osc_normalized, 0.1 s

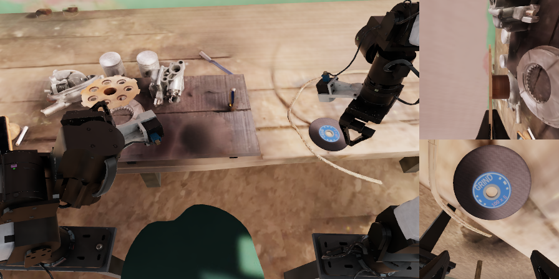R 260 -325 75, -13 -12 -99, 76 -65 -2, 94. L 222 218 177, 97 15 -20, -20 -2 -98, 4. Camera -85 6 559, 53 1 -85, 3 -100 0

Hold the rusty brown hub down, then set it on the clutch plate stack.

[-0.002, -0.003, 0.013, 0.000, 0.000, 0.000, -1.00, 0.000, 0.000, 0.000, 0.000, 0.000, 0.000, 1.00]
